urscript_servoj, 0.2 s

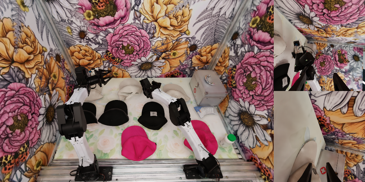R joints 30 154 133 -29 62 -45, 600 -129 76, 70 -61 -36, 29 -22 93, 27. L joints 10 112 87 10 65 -81, 525 234 271, 55 -83 -11, 12 -5 99, 48. Camera -133 58 866, 65 0 -76, -2 -100 -1
servoj([0.5221, 2.6918, 2.3269, -0.5035, 1.0829, -0.7850]) # right
rq_move(182) # right
servoj([0.1675, 1.9523, 1.5188, 0.1826, 1.1312, -1.4133]) # left
rq_move(124) # left

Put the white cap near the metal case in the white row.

servoj([0.5681, 2.6676, 2.5207, -0.8350, 1.1310, -0.6623]) # right
rq_move(179) # right
rq_move(123) # left
